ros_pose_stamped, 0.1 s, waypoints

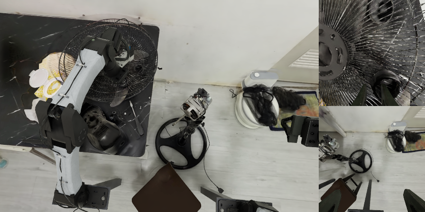R 277 -349 312, 47 3 -88, 3 -100 -2, 92. L 467 224 89, 7 -4 -100, -49 -87 0, 23. Camera 134 23 820, 30 3 -95, 9 -100 0
right_pose: {position: {x: 0.2771, y: -0.3492, z: 0.3121}, orientation: {x: -0.970, y: -0.012, z: -0.241, w: 0.011}}
right_gripper: {position: 0.0922}
left_pose: {position: {x: 0.4671, y: 0.2236, z: 0.0888}, orientation: {x: 0.966, y: -0.255, z: 0.041, w: 0.012}}
left_gripper: {position: 0.0230}

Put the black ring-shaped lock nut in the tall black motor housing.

left_pose: {position: {x: 0.4662, y: 0.2247, z: 0.0866}, orientation: {x: 0.966, y: -0.256, z: 0.035, w: 0.011}}
left_gripper: {position: 0.0219}
